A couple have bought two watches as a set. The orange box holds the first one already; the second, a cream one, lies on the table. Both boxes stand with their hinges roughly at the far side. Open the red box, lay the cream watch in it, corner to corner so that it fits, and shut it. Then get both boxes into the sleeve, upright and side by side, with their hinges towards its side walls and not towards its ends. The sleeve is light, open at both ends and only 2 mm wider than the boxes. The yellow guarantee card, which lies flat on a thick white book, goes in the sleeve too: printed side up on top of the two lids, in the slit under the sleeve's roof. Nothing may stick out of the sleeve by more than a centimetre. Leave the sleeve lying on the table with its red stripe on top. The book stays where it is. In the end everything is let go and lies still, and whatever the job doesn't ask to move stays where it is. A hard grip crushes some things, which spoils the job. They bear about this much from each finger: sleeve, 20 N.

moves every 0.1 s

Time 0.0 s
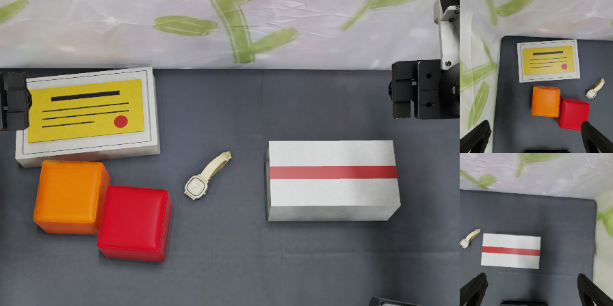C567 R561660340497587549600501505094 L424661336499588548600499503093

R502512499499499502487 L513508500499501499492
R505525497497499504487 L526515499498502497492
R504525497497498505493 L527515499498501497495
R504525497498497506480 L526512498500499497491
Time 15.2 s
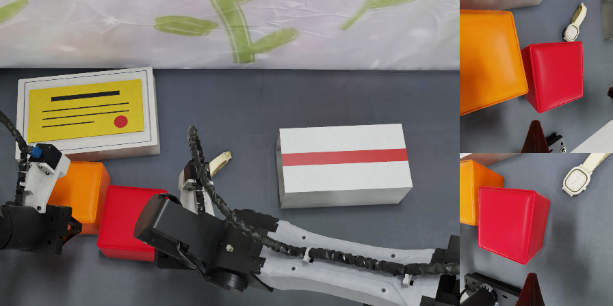C567 R477713305462588530592538504000 L442711309545586523589459478000

R501498503
hold
hold
hold
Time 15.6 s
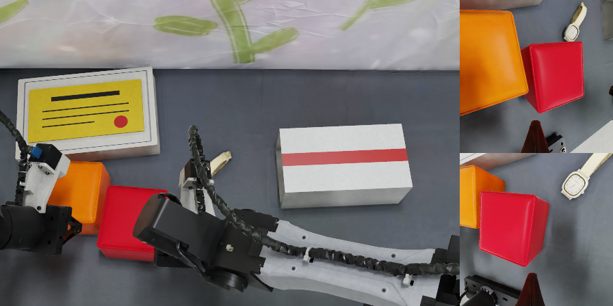C567 R477713306463587531592538504000 L442711309545586523589459478000

hold
R499509499 L502510500
R497518499 L503521499
R495528499 L505533498
R496540498 L506540496
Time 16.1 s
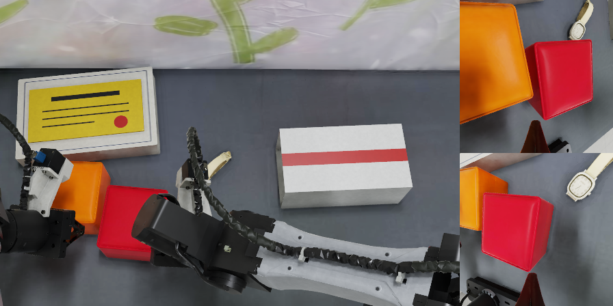C567 R476715307461586532592540504000 L443717309546586523588459478000

R494541498 L509536498
R490534499 L510530500
R486522500 L512518501
R486514499 L514510501
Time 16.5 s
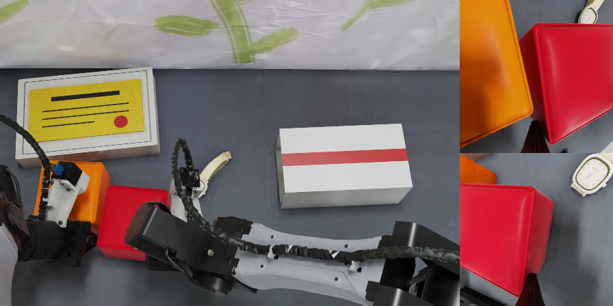C567 R473724307462587531592538504000 L446725308546586521588458477000

R491509498 L510505501
R491504498 L507504498
R490501498500499503500 L506504495497497498500
R490500498500498503500 L506504493497498498500
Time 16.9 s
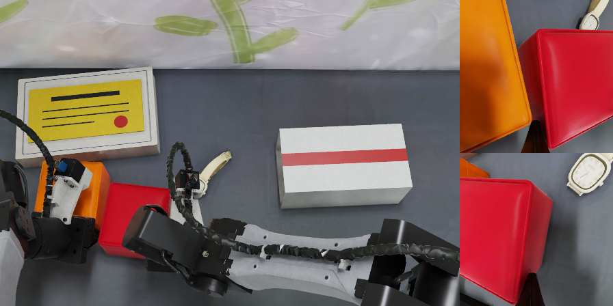C567 R473726307466588532593536502000 L447725310544587525589461477000

R491497497495498504500 L508501492493499499500
R493493497490499504500 L510498492489500499500
R501491492489500505500 L516496488488501499500
R507490485489500505500 L522495482488501497500
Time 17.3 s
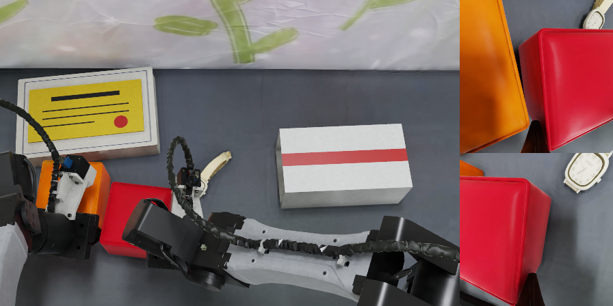C567 R474726307467590528594534499000 L448725310540589520591464478000

R512489480491500506500 L527494477489501496500
R515488477492500507500 L530494473488500496500
R515488477492501507500 L530494472488500496500
R514489477493501507500 L529495472488500496500
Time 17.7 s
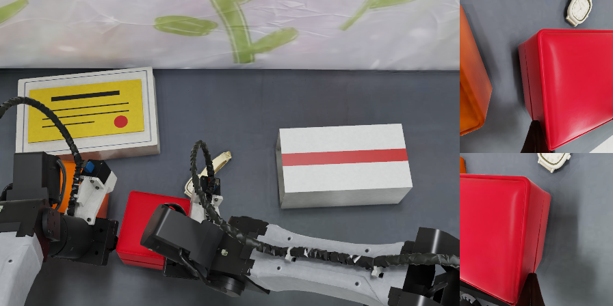C567 R482725301468592522594534494000 L455723306540591514590464477000

R506490483495500507500 L521496477490498495500
R501487490491500508500 L516493483485498496500
R497483496486500509500 L513490488480498498500
R496479501479500510500 L512485495475499499500
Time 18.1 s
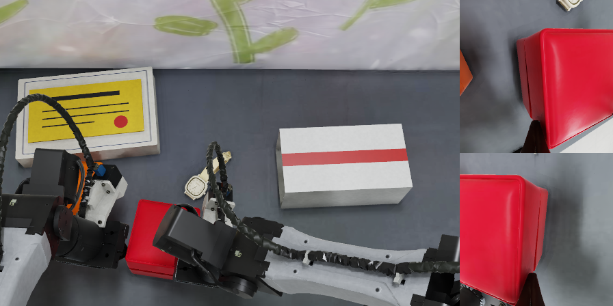C567 R485724298467594513593534488000 L459721303539592502591462482000

R494474504476499511500 L510481501474498500500
R492473506475497512500 L508482501473498500500
R492476505474496511500 L508481500472498501500
R491481500481495510500 L507487494478499500500
